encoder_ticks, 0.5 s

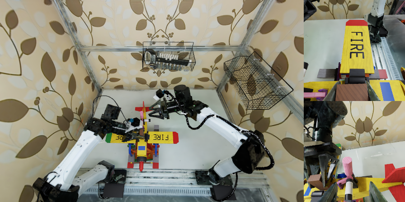R joints 37 88 77 -16 -53 -9, 254 54 329, -6 96 -27, 98 0 -22, 44. L joints -20 57 58 -59 55 54, 153 101 273, -1 -87 -49, -100 1 -1, 32. Camera -124 31 871, 64 3 -77, 2 -100 -2
2468,3054,2928,1870,1444,1949,44,1822,2698,2705,1378,2676,2657,32

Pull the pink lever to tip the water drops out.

2488,3050,2917,1889,1465,1954,44,1820,2721,2692,1380,2669,2658,0
